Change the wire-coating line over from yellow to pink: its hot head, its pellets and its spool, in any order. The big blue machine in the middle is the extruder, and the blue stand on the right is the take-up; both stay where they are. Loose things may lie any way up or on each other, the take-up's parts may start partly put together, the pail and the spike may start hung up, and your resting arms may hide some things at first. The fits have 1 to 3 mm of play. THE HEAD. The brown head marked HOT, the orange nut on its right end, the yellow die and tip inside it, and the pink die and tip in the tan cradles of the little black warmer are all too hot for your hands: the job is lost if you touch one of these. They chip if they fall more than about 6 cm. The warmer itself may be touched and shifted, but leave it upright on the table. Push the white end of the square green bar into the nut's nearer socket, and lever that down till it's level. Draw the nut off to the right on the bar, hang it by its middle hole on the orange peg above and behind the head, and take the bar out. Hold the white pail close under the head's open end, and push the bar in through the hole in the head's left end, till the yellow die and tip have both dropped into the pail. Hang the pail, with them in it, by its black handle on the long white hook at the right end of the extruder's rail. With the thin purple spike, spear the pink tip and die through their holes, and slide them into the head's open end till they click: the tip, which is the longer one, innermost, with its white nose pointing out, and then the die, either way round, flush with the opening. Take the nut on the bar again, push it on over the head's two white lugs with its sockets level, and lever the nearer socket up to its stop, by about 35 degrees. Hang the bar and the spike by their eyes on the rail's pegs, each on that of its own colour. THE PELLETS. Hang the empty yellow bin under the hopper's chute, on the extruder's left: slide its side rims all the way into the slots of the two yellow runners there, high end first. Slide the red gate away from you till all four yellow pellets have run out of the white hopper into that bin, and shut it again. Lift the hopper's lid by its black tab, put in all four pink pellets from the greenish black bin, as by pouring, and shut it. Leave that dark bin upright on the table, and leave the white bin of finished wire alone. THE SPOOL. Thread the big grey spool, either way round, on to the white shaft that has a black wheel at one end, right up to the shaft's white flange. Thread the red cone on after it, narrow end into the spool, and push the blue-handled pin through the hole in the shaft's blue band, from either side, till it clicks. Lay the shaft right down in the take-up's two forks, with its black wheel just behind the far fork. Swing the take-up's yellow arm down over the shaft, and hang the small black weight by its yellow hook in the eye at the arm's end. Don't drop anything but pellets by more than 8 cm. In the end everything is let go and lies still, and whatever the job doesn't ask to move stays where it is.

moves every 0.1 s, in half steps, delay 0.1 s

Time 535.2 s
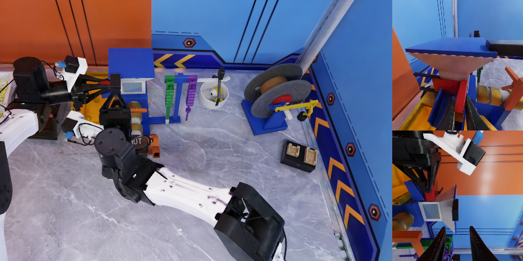C559 R474645357489501599502400501035 L465663378593508535535501406016

L504498470
L502498475
L503498479
L503498479
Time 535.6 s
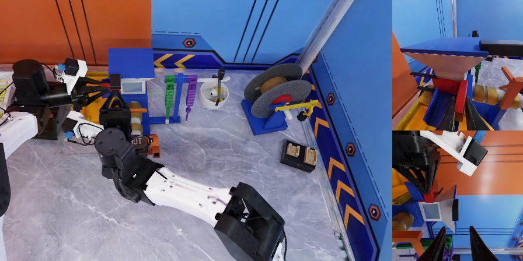C559 R474645357489501599502400501035 L465663377593508535535501406016

L501500480
L501498480
L501498483
L501498489
L502498493
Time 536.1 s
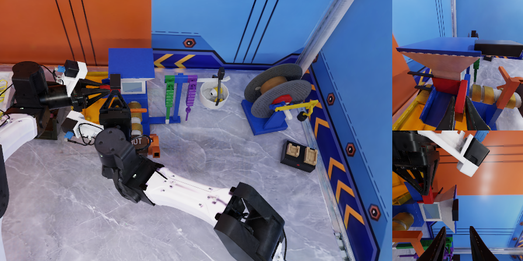C559 R474645357489501599502400501035 L465664376593509535535501406016

L502498493
L502498493
L500498494
L502498493497504500528
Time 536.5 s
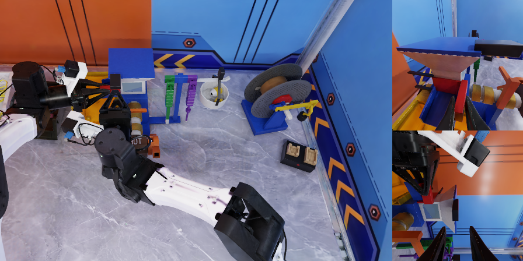C559 R474645357489501599502400501035 L465664376593509536536501407016

L502500493497504500528
L502504496499504498517
L502518499496504498500
L503524500494504500500
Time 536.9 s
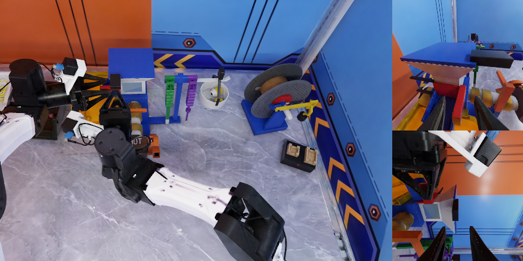C559 R474645357489501599502400501035 L465660375593509536536502407043

L503524500494504500500
L501524502494504500500
L501522502
L500522503
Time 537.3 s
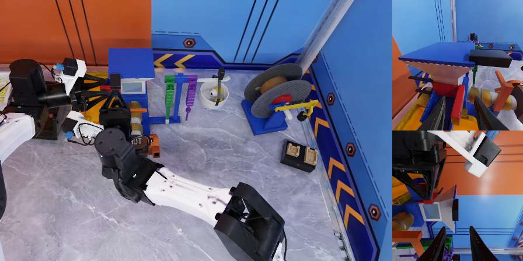C559 R474645357489501599502400501035 L465662375593509534534500406043

L500514503
L500504503
L501496502
L500494503
